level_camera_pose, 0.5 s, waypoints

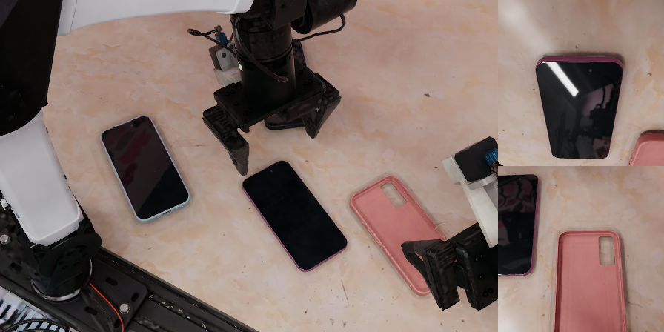R 209 593 269, -39 69 61, 86 4 51, 93. L 29 609 384, 11 97 -21, 85 2 52, 92. Camera 702, 0 86 51, 100 0 0
R552648317461569561586504551093 L507652346511597479585502552092

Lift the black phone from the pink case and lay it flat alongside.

R552647320461565565586500551093 L507650346512597479585501552093
